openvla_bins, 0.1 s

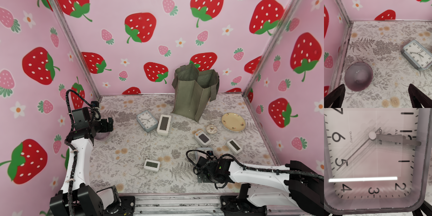R 249 357 825, 6 42 91, 100 -3 -5, 95. L -307 70 811, 1 -16 99, 100 -2 -2, 95. Camera 886, -2 -65 -76

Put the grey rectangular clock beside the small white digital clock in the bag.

128 127 129 128 128 128 254 128 128 128 128 128 128 255
